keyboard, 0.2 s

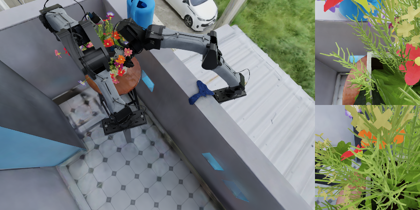R -119 631 398, -70 59 -40, -56 -11 82, 8. L -176 631 542, 69 59 43, 58 -9 -81, 8. Camera 777, 13 93 34, 99 -14 0

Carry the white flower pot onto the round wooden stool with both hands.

R> f7 x8 L> f6 x8
